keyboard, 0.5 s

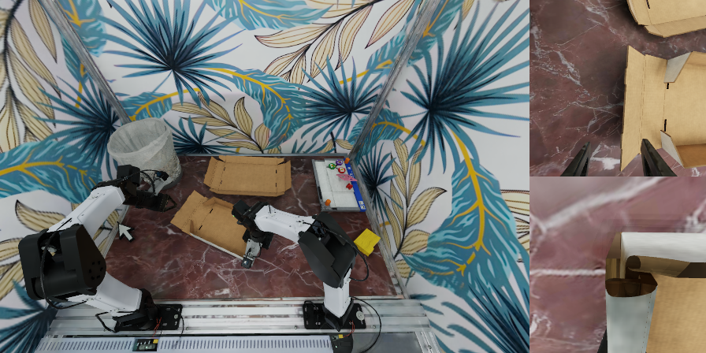R -13 775 272, 2 100 0, -92 2 40, 8. L -378 689 404, 35 87 35, 91 -23 -35, 45. Camera 798, 1 78 62, 100 -1 0

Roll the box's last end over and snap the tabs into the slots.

R> x8 L> a15 f2 w11 l3
